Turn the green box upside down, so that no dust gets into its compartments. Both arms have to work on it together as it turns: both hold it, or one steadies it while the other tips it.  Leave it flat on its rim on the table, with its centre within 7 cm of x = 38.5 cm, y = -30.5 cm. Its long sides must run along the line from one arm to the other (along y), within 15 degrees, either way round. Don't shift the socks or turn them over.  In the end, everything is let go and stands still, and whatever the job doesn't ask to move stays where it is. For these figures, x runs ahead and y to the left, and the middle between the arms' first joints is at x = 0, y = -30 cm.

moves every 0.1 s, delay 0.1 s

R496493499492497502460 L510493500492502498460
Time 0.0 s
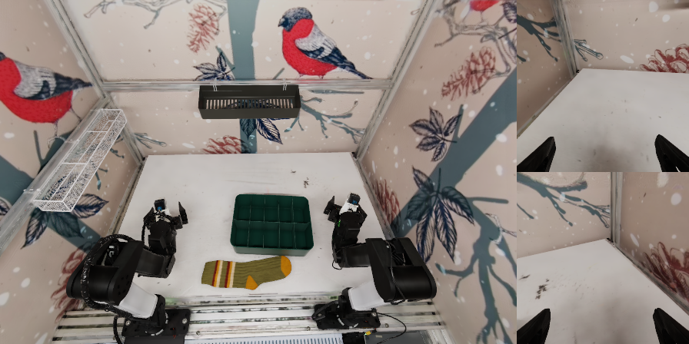C549 R584690374534517592593505464094 L410692368470514594595506530094

R492486498485495504460 L521486500485504496460
R487480498480493505466 L533479501479505495465
R483489498475492507486 L538489500473505495486
R481513493468491507493 L539515494465503496493
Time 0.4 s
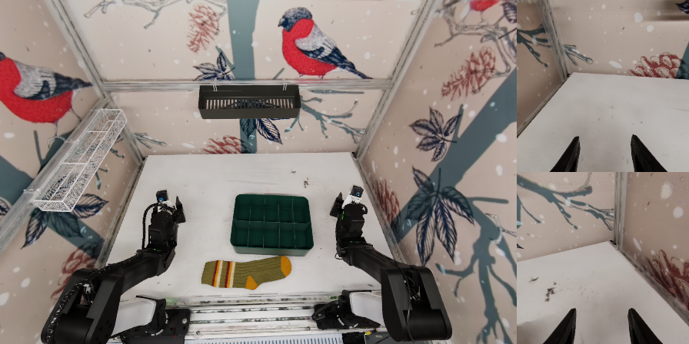C549 R582678375530525592595505468041 L420678371479521595598502521041

R480525488465492507500 L537529489462502498500
R482522487472493506500 L525526486470500499500
R482514487476494506500 L524520488474499499500
R482510488478494506500 L527516489476499499500
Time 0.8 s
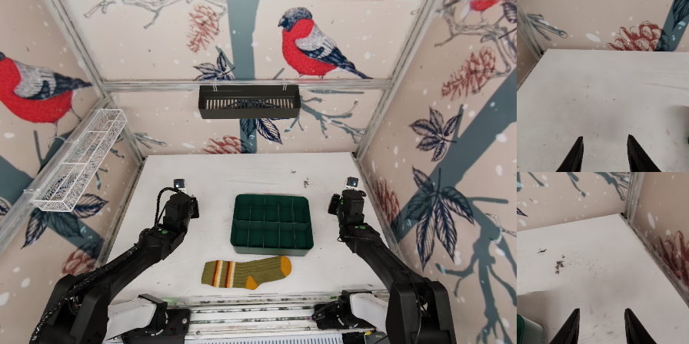C549 R577684373521552583597501475041 L433683370486549586599504514041

R483505491481495506500 L529509492479500499500
R482506491481494506500 L531505493481500498500
R482510490480494506500 L532506492480500498500
R482509490481495505500 L532507492481500498500
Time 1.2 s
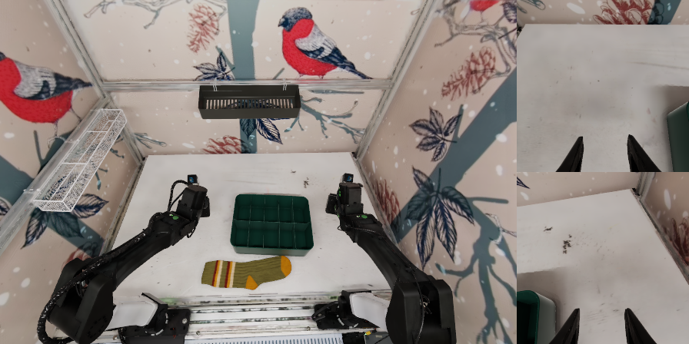C549 R573684371514566573598501480041 L445685370490565575599503510041

R481508491481495506500 L535508492480501497500
R481508490480494506500 L535510490479501497500
R483508490482495505500 L532509491480502497500
R483509489480495506500 L534511490479502497500
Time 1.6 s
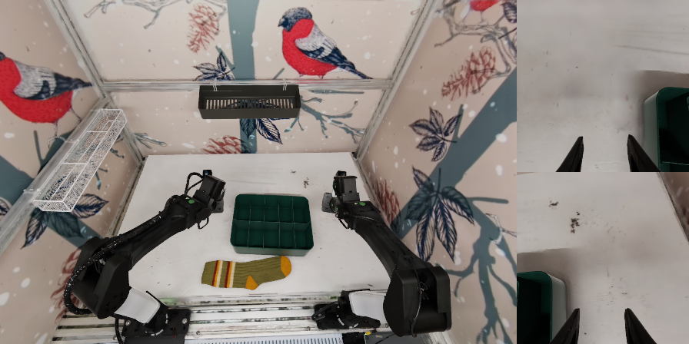C549 R568686370508577563599501485041 L456686371495576565600501507041

R481511488479494506500 L535512488478503497500
R484509489482495505500 L531510489480503498500
R485509488482495505500 L527511487480503498500
R487509487483495505500 L522510487481502498500
